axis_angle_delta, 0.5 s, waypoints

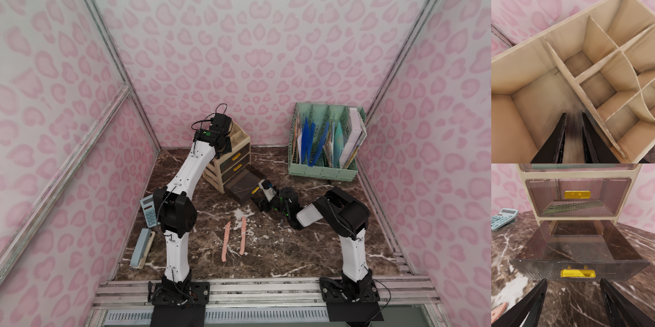R 387 6 56, 64 70 -31, 73 -68 -1, 75. L 507 179 244, 62 10 -78, 16 -99 1, 23. Camera -119 63 884, 64 0 -77, -1 -100 -1

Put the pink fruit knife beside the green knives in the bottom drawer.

right position: -2.1 -4.5 3.0; rotation: 0.63 -0.77 0.00 2.0; gripper: 7.6
left position: -2.5 0.0 4.5; rotation: 0.09 1.00 0.02 2.4; gripper: 2.3
